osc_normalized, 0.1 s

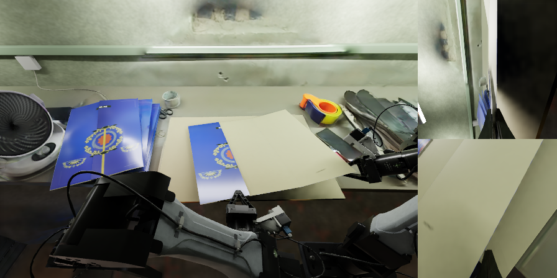R 225 -385 75, 21 68 -70, 56 -67 -49, 0. L 130 -61 101, 97 -2 -24, -24 -3 -97, 5. Camera -87 0 578, 66 4 -75, 4 -100 -2

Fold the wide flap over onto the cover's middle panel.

[0.033, 0.038, 0.102, -0.027, -0.046, 0.049, 1.00, 0.000, 0.000, 0.000, 0.000, 0.000, 0.000, 1.00]
